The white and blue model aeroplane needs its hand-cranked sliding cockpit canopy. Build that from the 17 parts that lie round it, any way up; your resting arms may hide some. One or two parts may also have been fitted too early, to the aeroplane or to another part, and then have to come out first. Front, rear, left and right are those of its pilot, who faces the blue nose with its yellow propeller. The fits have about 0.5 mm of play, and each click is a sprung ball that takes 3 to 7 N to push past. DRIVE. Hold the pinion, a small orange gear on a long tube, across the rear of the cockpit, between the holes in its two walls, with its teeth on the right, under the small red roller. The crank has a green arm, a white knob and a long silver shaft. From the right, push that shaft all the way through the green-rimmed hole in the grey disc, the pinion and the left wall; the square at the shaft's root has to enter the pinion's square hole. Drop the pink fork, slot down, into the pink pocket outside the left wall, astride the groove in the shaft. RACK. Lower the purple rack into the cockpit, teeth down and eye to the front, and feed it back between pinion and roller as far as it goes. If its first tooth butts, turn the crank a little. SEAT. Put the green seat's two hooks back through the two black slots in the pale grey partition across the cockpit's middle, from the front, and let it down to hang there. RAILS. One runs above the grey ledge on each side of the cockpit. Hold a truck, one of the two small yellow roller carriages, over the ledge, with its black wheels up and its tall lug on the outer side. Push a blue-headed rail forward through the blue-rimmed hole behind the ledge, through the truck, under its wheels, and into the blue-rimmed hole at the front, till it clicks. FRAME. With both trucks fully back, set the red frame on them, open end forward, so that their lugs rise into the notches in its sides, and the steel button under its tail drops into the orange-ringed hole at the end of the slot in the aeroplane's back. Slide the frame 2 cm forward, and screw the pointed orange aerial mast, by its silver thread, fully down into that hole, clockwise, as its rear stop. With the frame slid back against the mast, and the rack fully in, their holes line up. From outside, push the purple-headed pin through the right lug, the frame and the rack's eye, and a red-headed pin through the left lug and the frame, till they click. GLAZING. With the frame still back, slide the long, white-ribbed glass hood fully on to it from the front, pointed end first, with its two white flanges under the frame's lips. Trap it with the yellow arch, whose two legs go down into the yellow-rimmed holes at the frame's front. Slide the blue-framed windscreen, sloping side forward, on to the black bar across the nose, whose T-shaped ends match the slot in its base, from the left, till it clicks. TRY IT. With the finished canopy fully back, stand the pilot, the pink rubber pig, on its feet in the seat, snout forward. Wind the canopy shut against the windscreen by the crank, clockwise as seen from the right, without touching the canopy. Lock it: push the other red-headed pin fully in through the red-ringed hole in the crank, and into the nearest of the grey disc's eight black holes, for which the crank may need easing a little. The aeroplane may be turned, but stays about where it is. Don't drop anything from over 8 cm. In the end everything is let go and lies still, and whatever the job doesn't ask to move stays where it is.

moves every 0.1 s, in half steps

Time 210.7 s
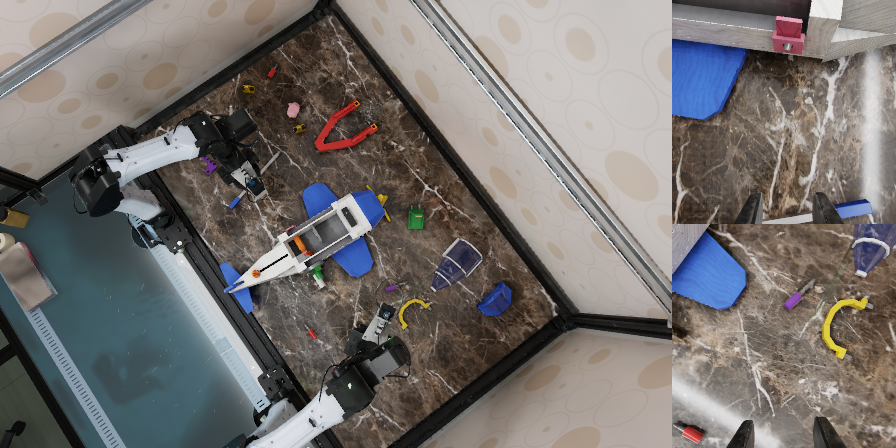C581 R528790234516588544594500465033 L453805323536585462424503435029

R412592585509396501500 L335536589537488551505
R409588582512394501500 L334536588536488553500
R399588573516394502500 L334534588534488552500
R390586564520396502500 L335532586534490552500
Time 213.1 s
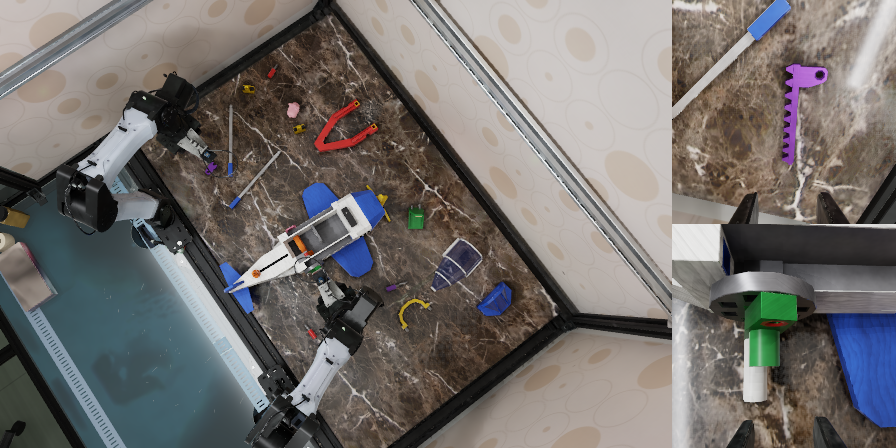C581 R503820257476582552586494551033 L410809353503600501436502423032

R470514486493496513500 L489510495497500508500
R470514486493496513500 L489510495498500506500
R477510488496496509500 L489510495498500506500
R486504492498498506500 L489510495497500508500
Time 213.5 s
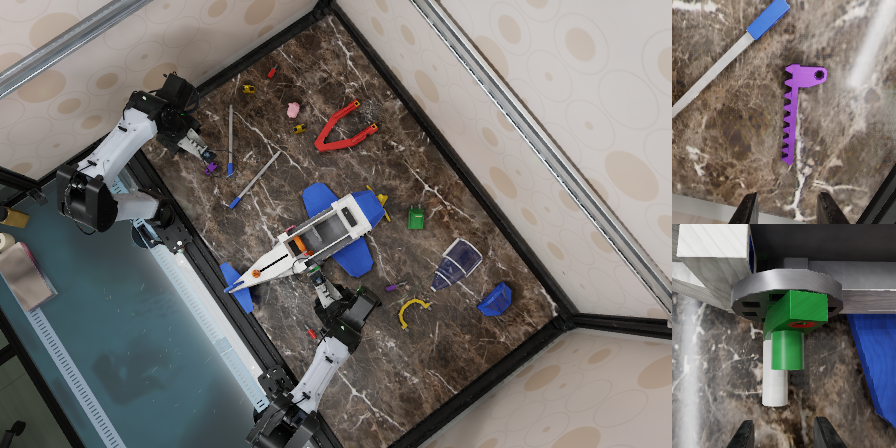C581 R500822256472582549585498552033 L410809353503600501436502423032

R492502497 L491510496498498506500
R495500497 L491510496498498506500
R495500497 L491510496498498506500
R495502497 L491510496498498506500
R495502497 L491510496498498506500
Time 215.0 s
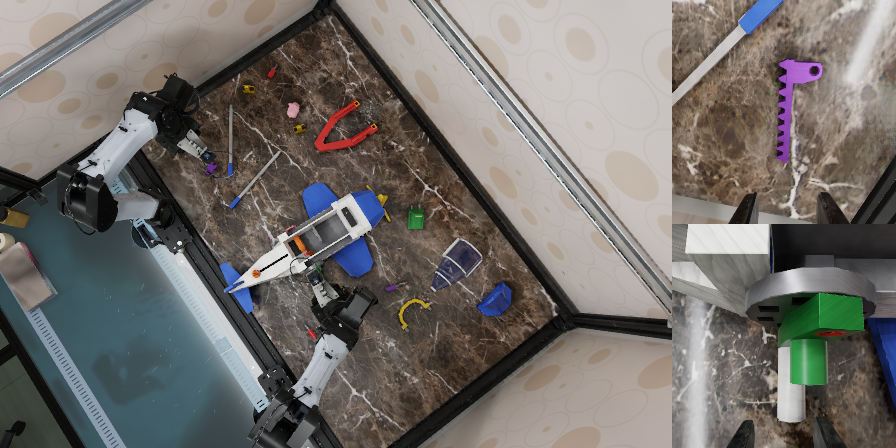C581 R497825256469582548585501553033 L408810352500600501437501423032

R499516519
R503512520
R503510520
R503512517
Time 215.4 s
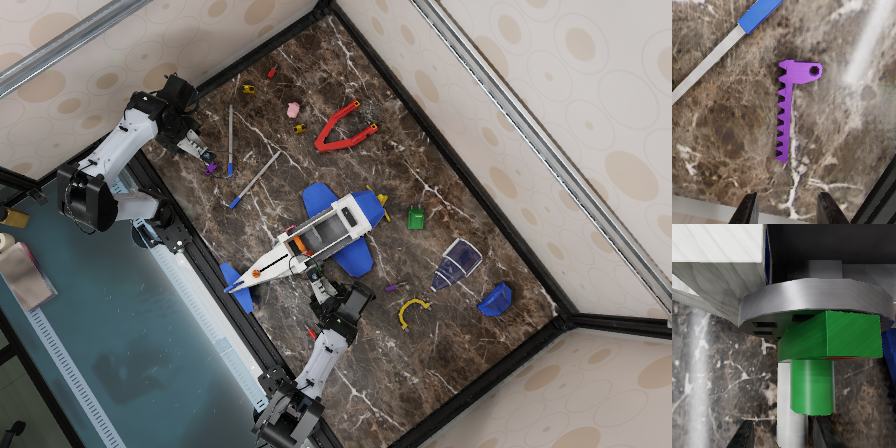C581 R496827258468582547585502553033 L408810352500600500437500422032

R502512514
R503514512
R505510511
R507506507
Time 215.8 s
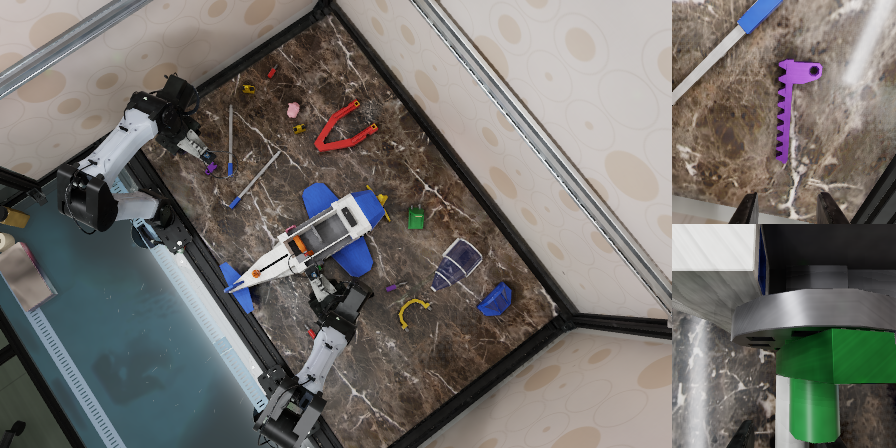C581 R495829259468582548585502553033 L408810352500600500437500422032

R508504506
R507502505
R508502503
R506504502
R506504502
R506504502
R506502502
R508502503
R506502502
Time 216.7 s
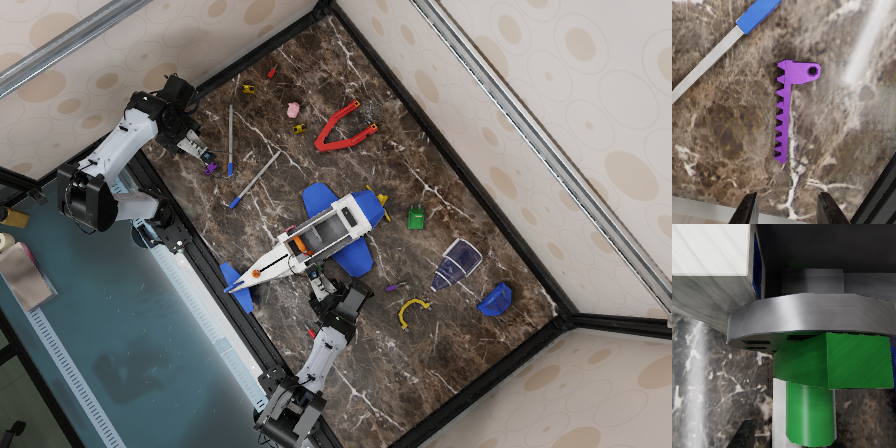C581 R496829260468582548585502553033 L408810352500600500437500422032

R506502502
R506502502
R506502502
R506502502
R506502502
R506502502
R504502501
hold
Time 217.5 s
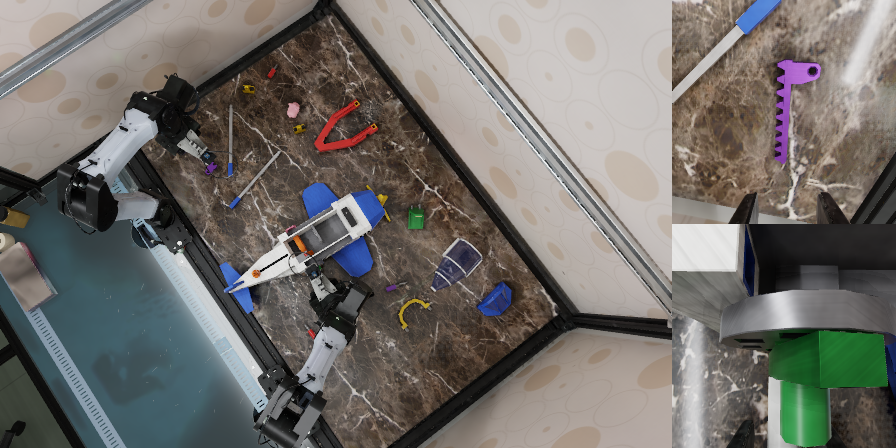C581 R496829260469582548585501553033 L408810352500600500437500422032

hold
hold
R500500500498500499495
R500500500500500500495
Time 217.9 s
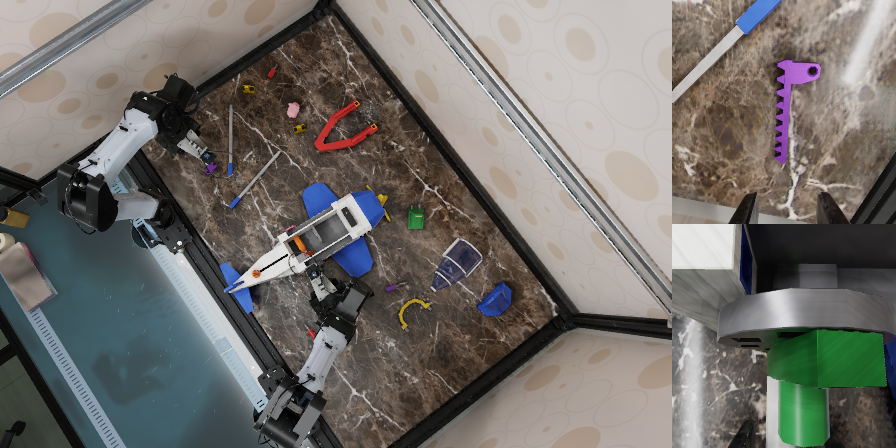C581 R496829260470582548585500553030 L408810352500600500437500422032

R500500500500500500495
R500500500500500500495
R500500500500500500495
R500500500500500500495
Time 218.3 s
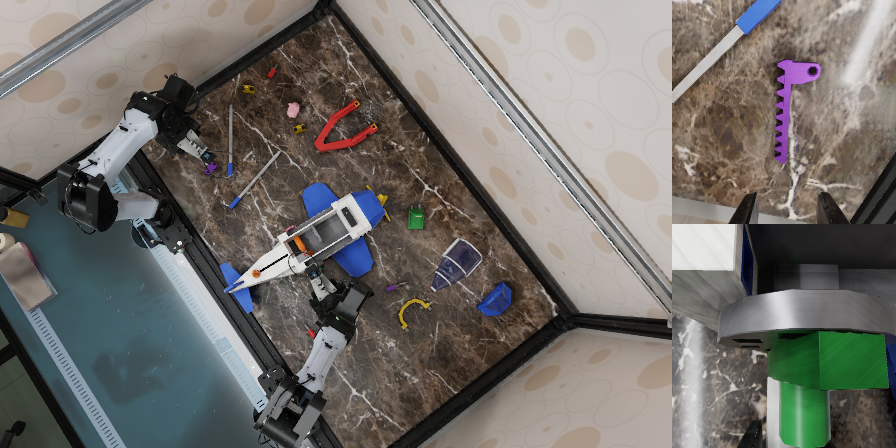C581 R496829260470582548585500553024 L408810352500600500437500422032

R500500500500500500495
R500500500500500500495
R500500500500500500495
R500500500500500500495
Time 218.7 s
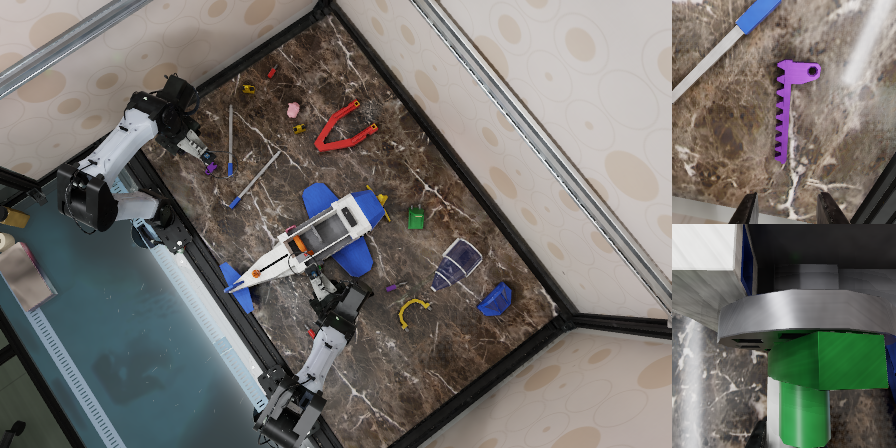C581 R496829260470582548585500553017 L408810352500600500437500422032

R500500500500500500495
R500500500500500500495
R500500500500500500495
R500500500500500500495
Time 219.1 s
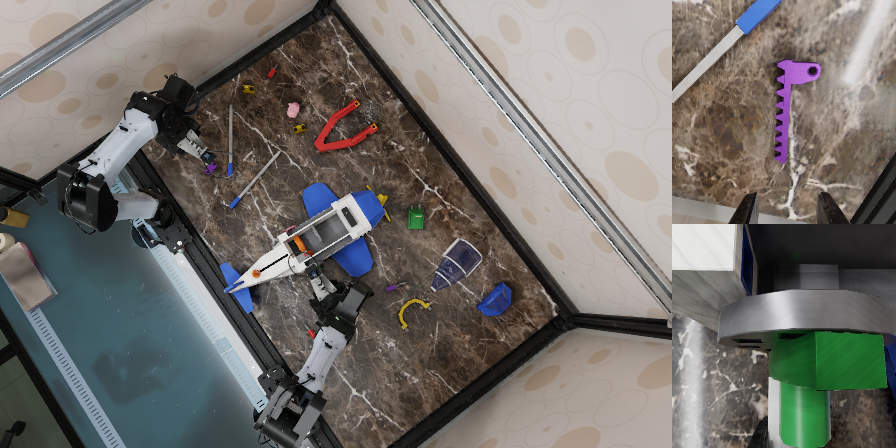C581 R496829260470582548585500553016 L408810352500600500437500422032

R500500500500500500508
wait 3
R505496503
R508492506
R511488508501498498500
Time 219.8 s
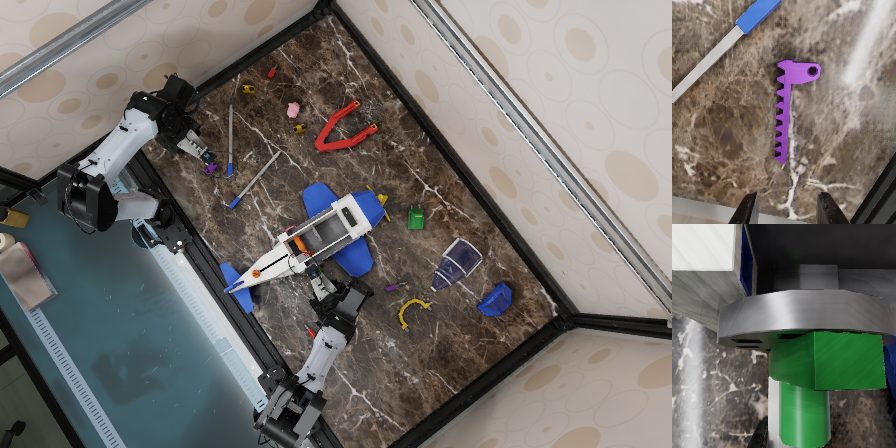C581 R496829260470582548585500553016 L408810352500600500437500422032

R516490512
R521490512
R524490515
R524488517505498496500
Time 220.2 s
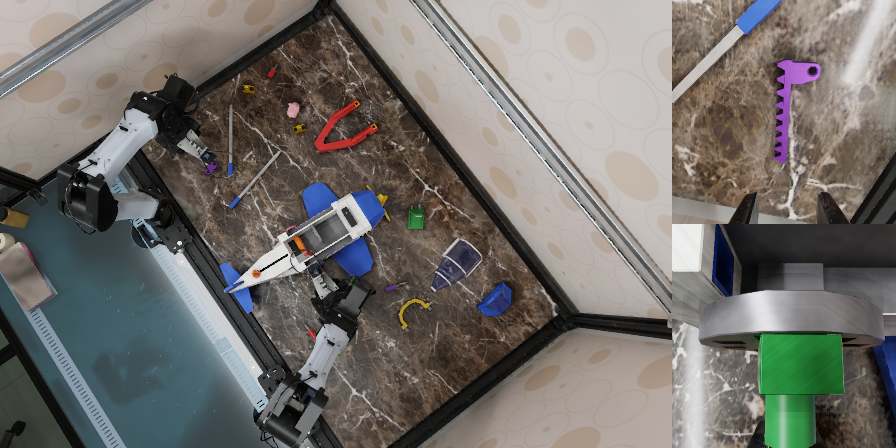C581 R498830261470583547585501553016 L408810352500600500437500422032

R516492512
R508496506503498500500
R502500501
hold
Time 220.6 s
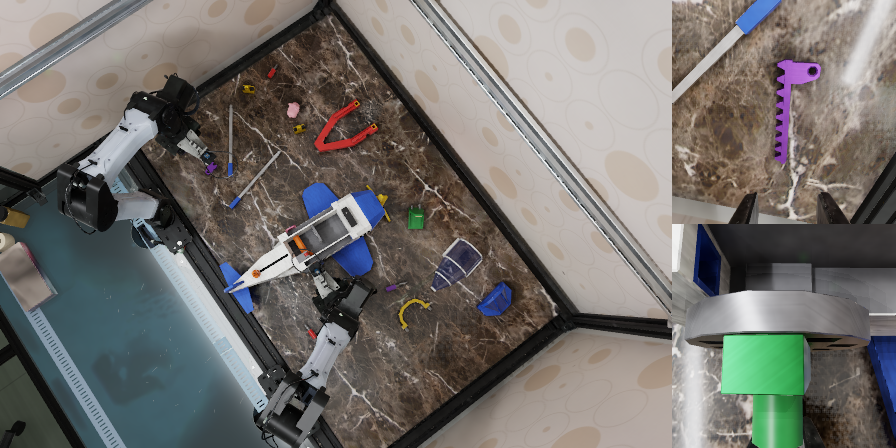C581 R498830261470583547585501553016 L408810352500600500437500422032

hold
R503500502
R503500502
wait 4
R502500501503498500514
R503500502503500500513
R502498501502500501508
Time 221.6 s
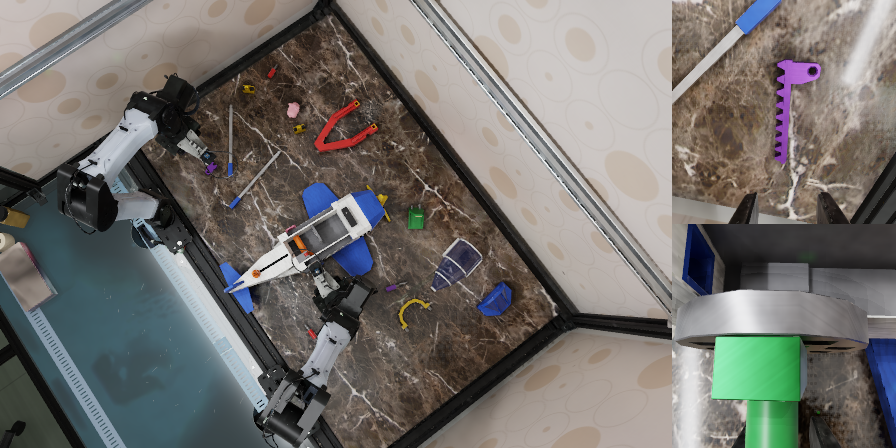C581 R498830262470583548584500554029 L408810352500600500437500422032

R500496497
R498496496
R498496496
R498496496
R498496496
R498496496
R498496496
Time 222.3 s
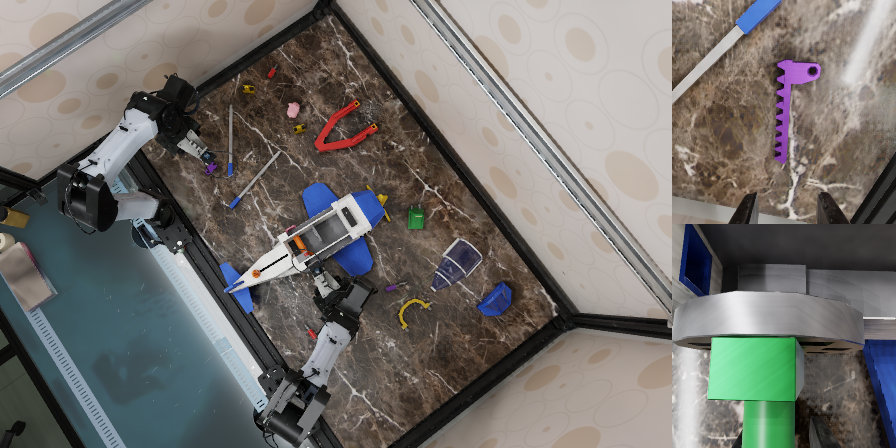C581 R499830262470582548584499554029 L408810352500600500437500422032

R498496496
R498496496
R497496498
R498496499
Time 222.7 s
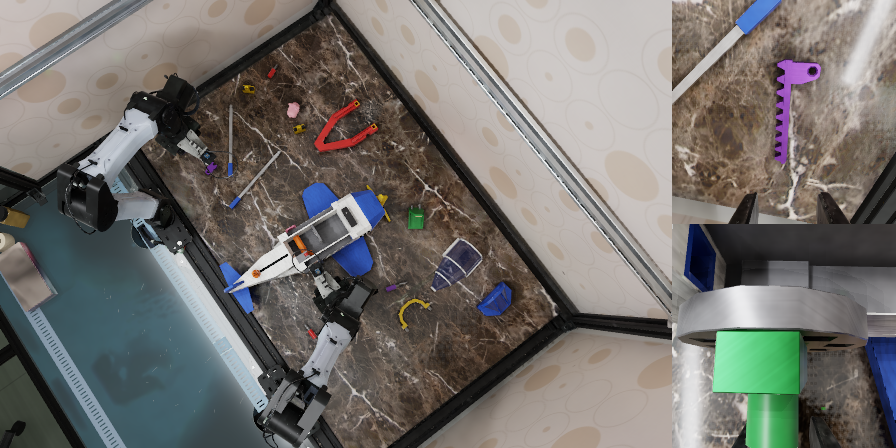C581 R498830261469582548584501554029 L408810352500600500437500422032

hold
hold
hold
R500496500
hold
hold
R500496500
R500496500
R500496500
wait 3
R502494497
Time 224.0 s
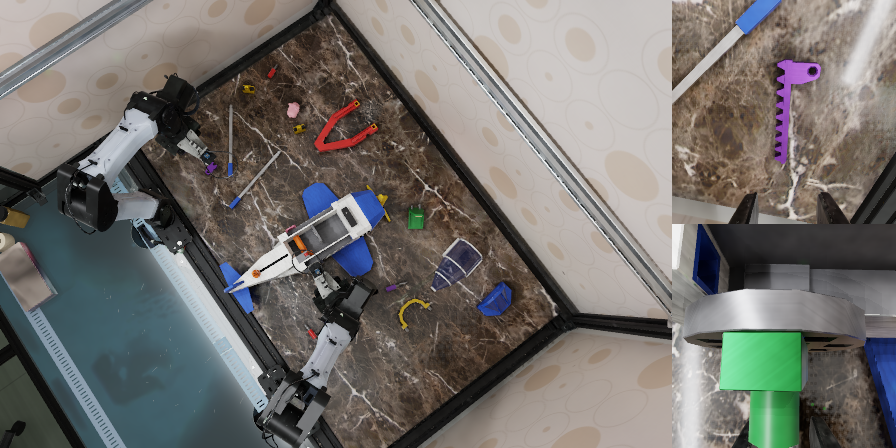C581 R498829261469582548584500554029 L408810352500600500437500422032

R506488492
R510474483
R514462478
R515456476
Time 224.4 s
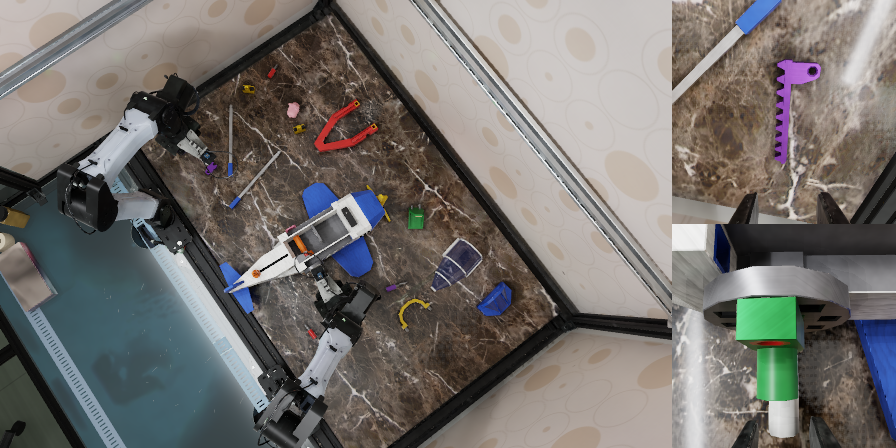C581 R500826258470582548586501551029 L408810352500600500437500422032

R516454477
R513460485
R510468490500494500500
R505480496500494500500
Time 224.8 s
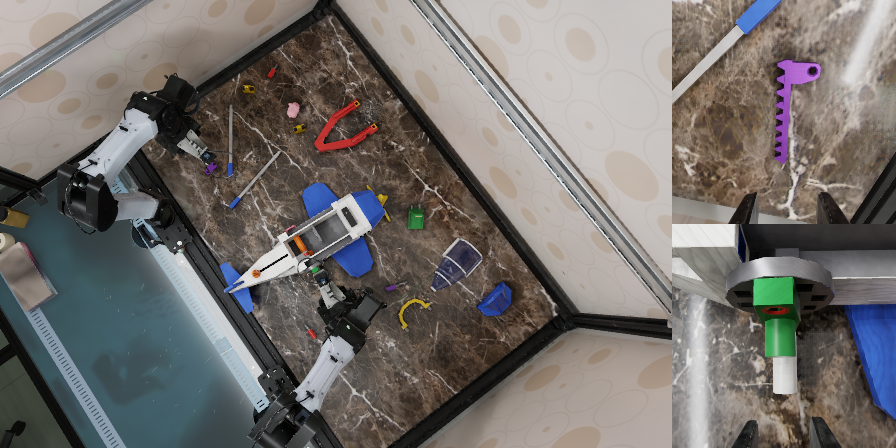C581 R502821255469582548586502551029 L408810352500600500437500422032

R504486501
R504490505
R504490508502496497500
R507490510503496495500
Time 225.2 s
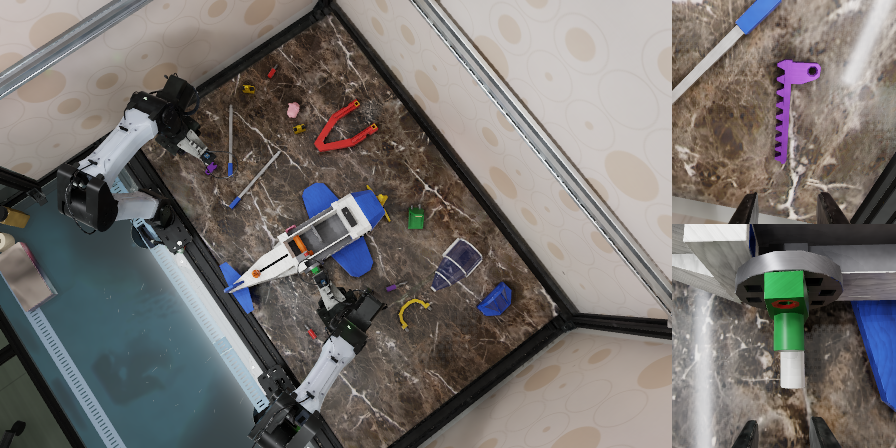C581 R501821254468583546585504552029 L408810352500600500437500422032

R507488510503496495500
R507488510503496495500
R509488511503496495500
R509488511503496495500
R509488511503496495500
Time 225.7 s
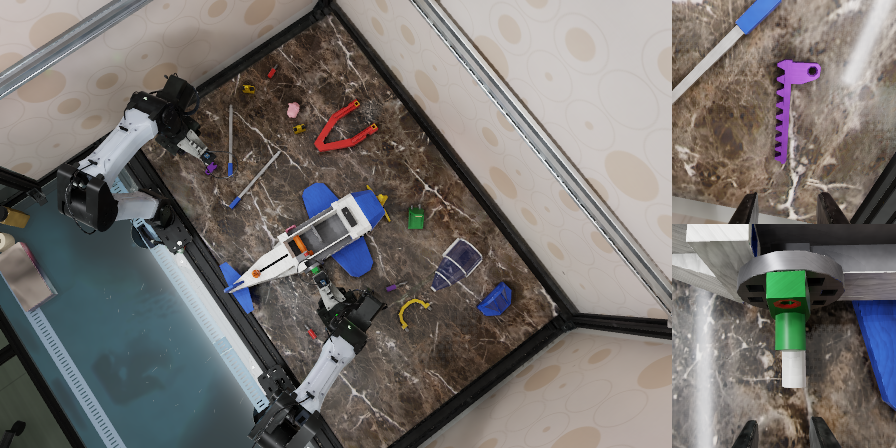C581 R501821253468583546585504552029 L408810352500600500437500422032

R509490511503496495500
R509490511503496495500
R509490511503498495500
R509490511503498495500
R509490511503498495500
R509490511503498495500
R509490511503498495500
R507492510503498495500
R505496506
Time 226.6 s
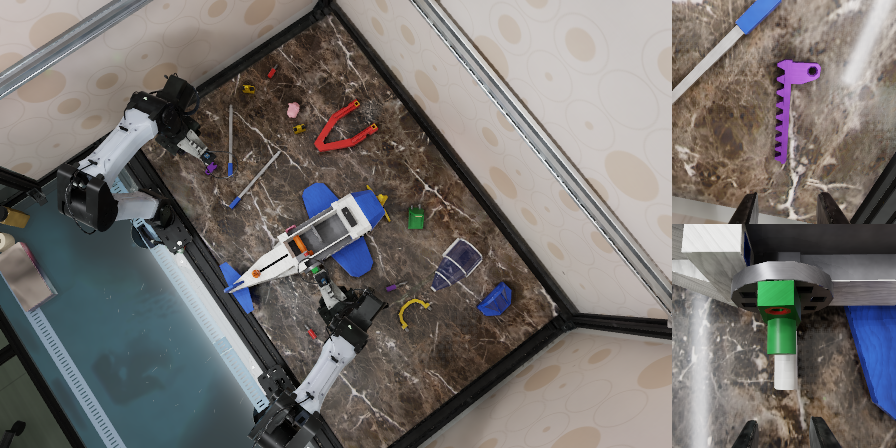C581 R502820254469583547585503552029 L408810352500600500437500422032

R503498502
hold
hold
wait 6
L506522499504504501500
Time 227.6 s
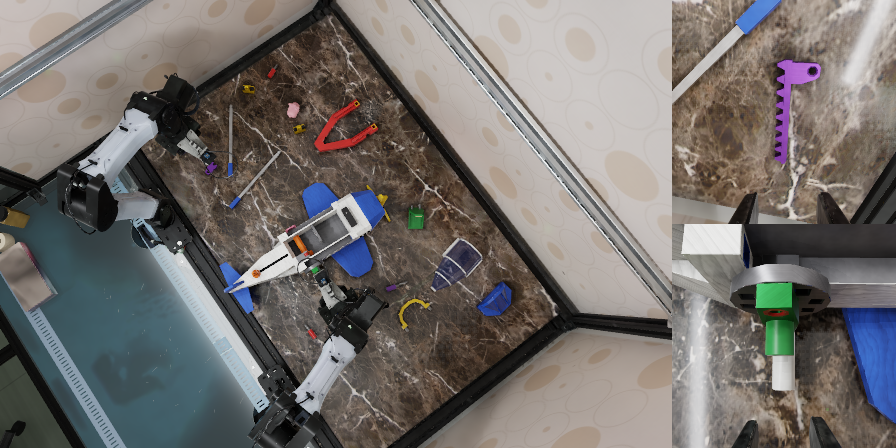C581 R502820255469582547585502553029 L408810352500600500437500422032

L510544497510508500500
L508562499510506500500
L507564505508504499500
L507542517512500497500
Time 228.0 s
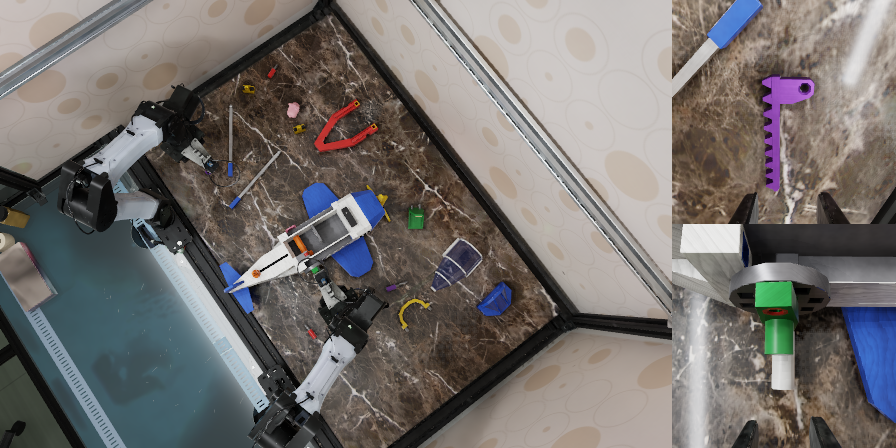C581 R502820255469583547585501553029 L409819350499600500435499424032

L508530520510500497500
L506520516508500499500
L502514511
L501510506
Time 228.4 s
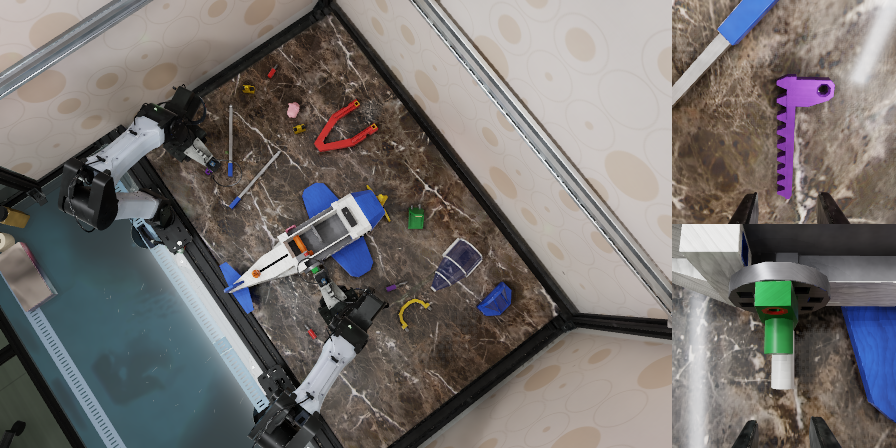C581 R502820255469583547585501553029 L409821352501600503435503424032

L499508502
L499506502
L497508500
L497508500
L497506500
L498506499
L498508499
L498506499
L498506499
L498508499
L498508499
L498506499
L498506499
L498506499
L498506499
L498508499
L498506499
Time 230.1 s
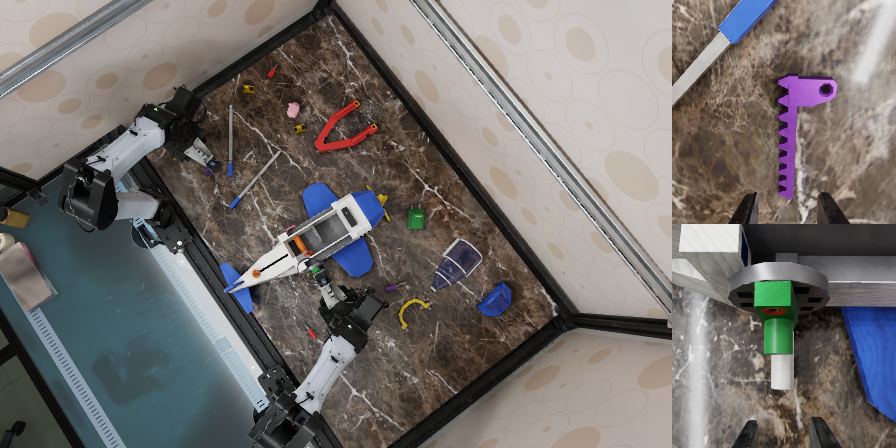C581 R502820255469583547585501553029 L409821352500600504434503425032

L497504500
hold
hold
L500514500501498498500
L500526500501500496500
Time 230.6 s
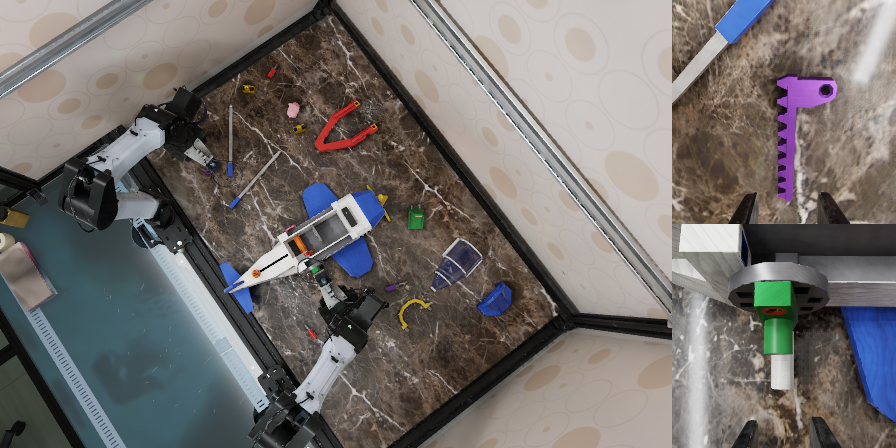C581 R502820255469583547585501553029 L409822352500600504434503425032

L502538501502500494500
L505538506503500492500
L509536509504500491500
L509526511504502491500
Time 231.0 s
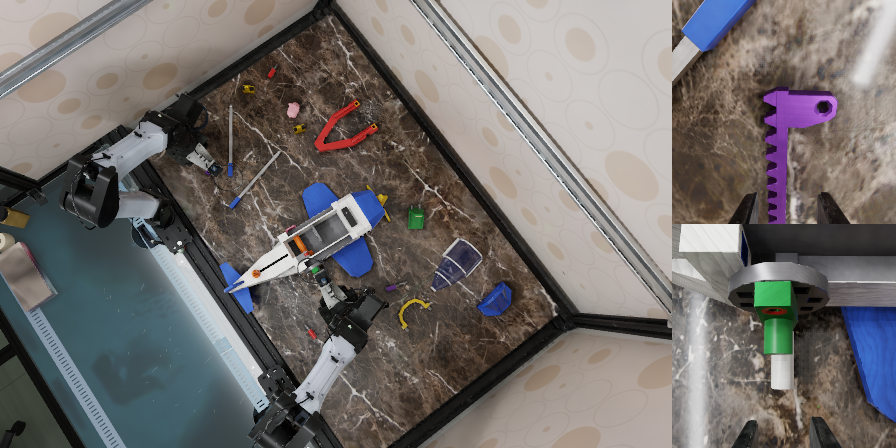C581 R502820255469583547585501553029 L409828351501600504435504424032

L510522510503502492500
L510520510503502492500
L510520507500502493500
L508518503500502493500
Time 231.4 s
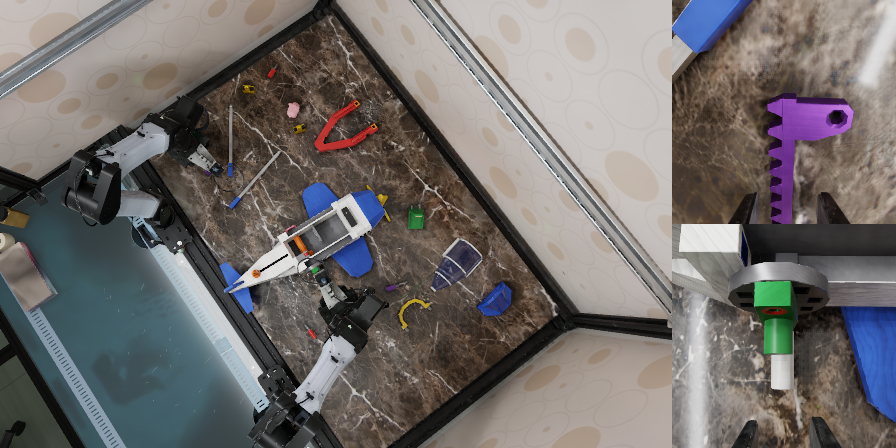C581 R502820255469583547585501553029 L409832352502600505434505425032

L508516503499502494500
L508516503
L508512503
L506508502
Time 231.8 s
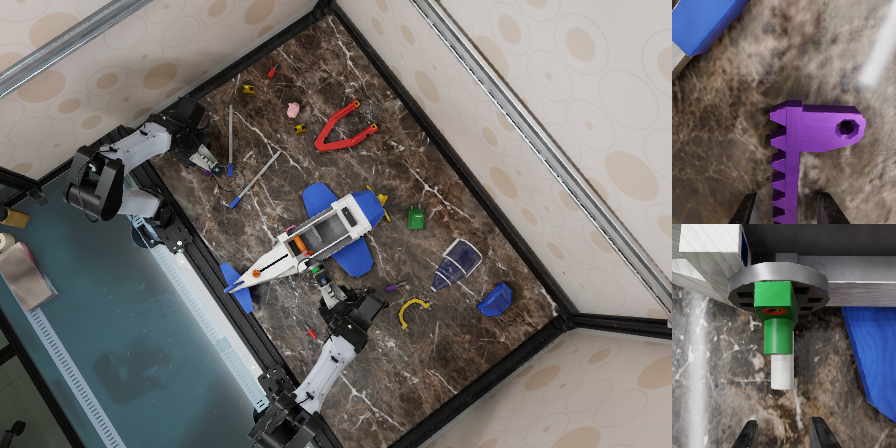C581 R502820255469583547585501553029 L409833352502600505434505425032

L504504501
L504504501
L504504498
L504504498
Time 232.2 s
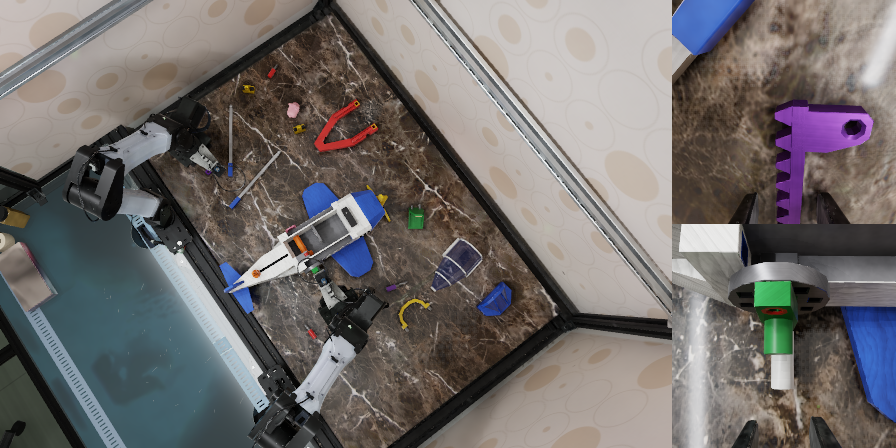C581 R502820255469583547585501553029 L410834352502600506434506425032

L502502497
L502502497
L502502497
L502502497
L502502497
L502502497
L504502498
hold
